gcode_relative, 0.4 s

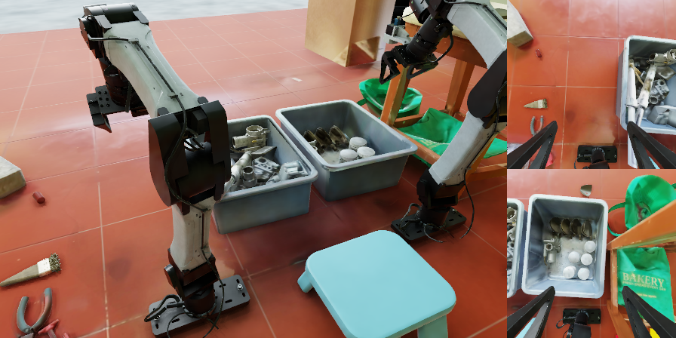R 272 -352 314, 47 1 -88, 1 -100 -1, 95. L 269 355 318, 48 -1 -88, 2 -100 2, 95. Camera -412 360 647, 75 -31 -58, -38 -92 0

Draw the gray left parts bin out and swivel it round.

T2 G91 G1 X32.1 Y-34.4 Z-3.0 A-1.3 B2.7 C-0.5 S82.6
